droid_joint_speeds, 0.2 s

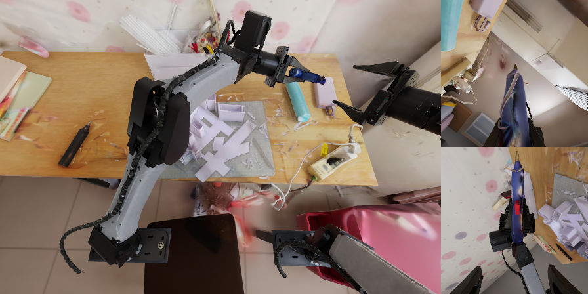R joints -29 71 58 -31 -59 84, 334 -273 994, 74 57 -36, -58 26 -78, 72. L joints -34 146 130 -10 61 -104, 443 -223 920, -13 -97 -22, 59 -25 77, 25. Camera 56 -1 1291, 40 1 -92, 2 -100 -1

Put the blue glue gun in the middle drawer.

[0.00, 0.00, 0.00, 0.00, 0.00, 0.00, 0.22, 0.00, 0.00, 0.02, -0.01, 0.00, 0.00, 1.00]
